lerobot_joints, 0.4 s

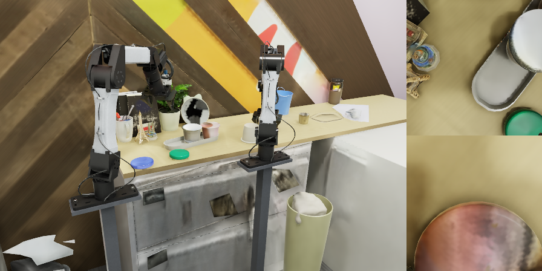R joints -37 103 60 -31 3 9, 286 -534 16, 18 -20 -96, -73 -69 1, 91. L joints -45 101 94 -56 0 0, 303 3 189, 32 -32 -89, -71 -70 0, 91. Camera -939 439 555, 83 -42 -36, -45 -89 0
{"right_j1.pos": -36.6, "right_j2.pos": 103.3, "right_j3.pos": 59.9, "right_j4.pos": -31.5, "right_j5.pos": 3.2, "right_j6.pos": 9.4, "right_grip.pos": 99, "left_j1.pos": -45.3, "left_j2.pos": 101.4, "left_j3.pos": 94.3, "left_j4.pos": -56.3, "left_j5.pos": -0.2, "left_j6.pos": 0.1, "left_grip.pos": 99}

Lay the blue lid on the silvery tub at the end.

{"right_j1.pos": -37.2, "right_j2.pos": 104.0, "right_j3.pos": 61.2, "right_j4.pos": -31.2, "right_j5.pos": 3.0, "right_j6.pos": 9.1, "right_grip.pos": 100, "left_j1.pos": -45.3, "left_j2.pos": 101.4, "left_j3.pos": 94.3, "left_j4.pos": -56.3, "left_j5.pos": -0.2, "left_j6.pos": 0.1, "left_grip.pos": 100}
